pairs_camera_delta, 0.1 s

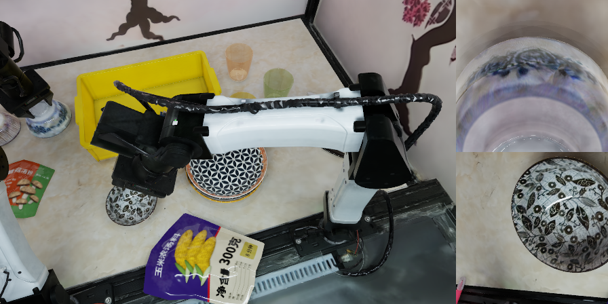R -182 64 577, -52 41 75, 85 33 40, 45. L -486 -113 767, -11 35 93, 68 -66 33, 45. Camera 711, 0 -50 -87

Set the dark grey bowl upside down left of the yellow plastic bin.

R: position x=+6 y=-3 z=+16 rotation rx=+0.8 ry=+3.4 rz=-0.2 grip=+1 | L: position x=-6 y=+22 z=+14 rotation rx=-3.2 ry=-0.9 rz=-1.2 grip=-45
